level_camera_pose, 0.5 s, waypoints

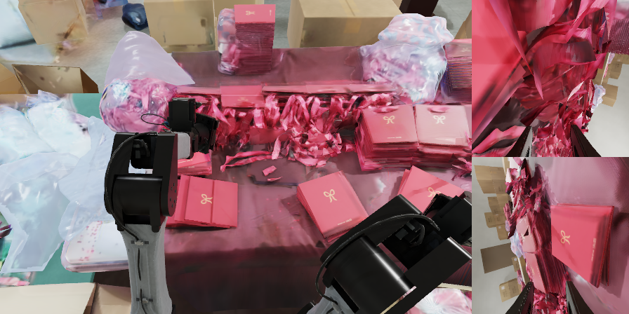R 470 618 383, 58 45 69, -29 90 -34, 33. L -65 653 672, 38 54 75, 21 -84 50, 39. Camera 749, 0 76 65, 100 0 0
R617655346558545569471590466033 L484663418538554575521416550039

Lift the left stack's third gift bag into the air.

R617654346558544569471590466034 L482667418534555576521416551039
